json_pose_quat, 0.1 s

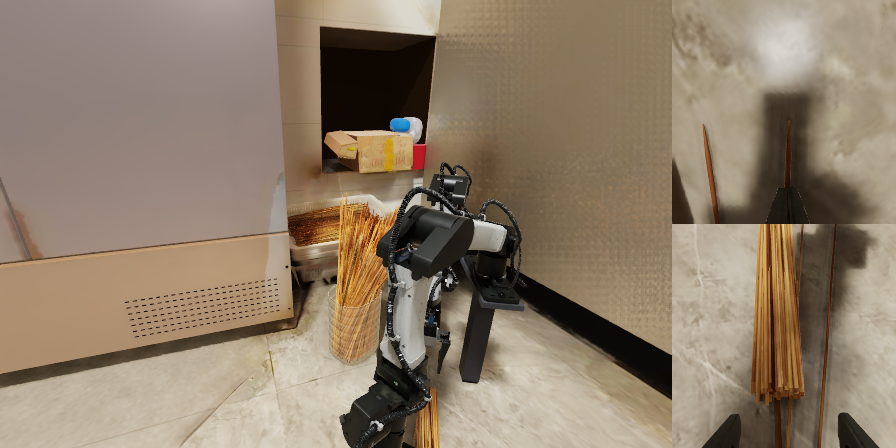R 125 286 76, 8 73 -68, 99 -12 -1, 59. L 234 547 24, 9 25 -96, 96 -28 2, 2. Camera 252 908 681, 15 -92 -35, -99 -16 0
{"right": {"position": [0.125, 0.286, 0.076], "rotation": [0.268, -0.689, -0.605, -0.295], "gripper": 0.059}, "left": {"position": [0.234, 0.547, 0.024], "rotation": [0.072, -0.792, -0.595, -0.114], "gripper": 0.002}}

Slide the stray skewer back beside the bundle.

{"right": {"rotation": [0.267, -0.689, -0.605, -0.295], "gripper": 0.060}, "left": {"position": [0.224, 0.541, 0.010], "rotation": [0.072, -0.795, -0.595, -0.095], "gripper": 0.035}}
